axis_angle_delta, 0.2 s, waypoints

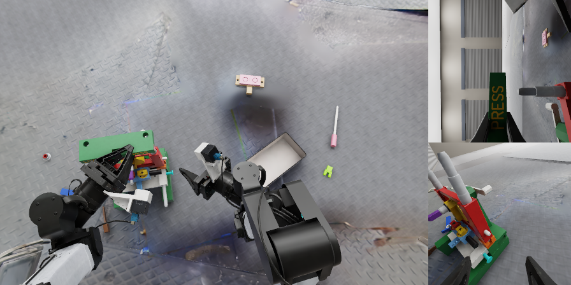R 395 -72 149, 76 59 -27, 56 -80 -19, 63. L 418 53 276, 61 -79 -1, -1 0 -100, 18. Camera 165 -64 875, 34 -10 -93, -29 -96 0

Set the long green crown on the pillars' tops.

right position: 0.0 0.0 0.0
left position: 0.0 0.2 -0.1; rotation: -0.18 -0.92 -0.35 0.5; gripper: 0.0
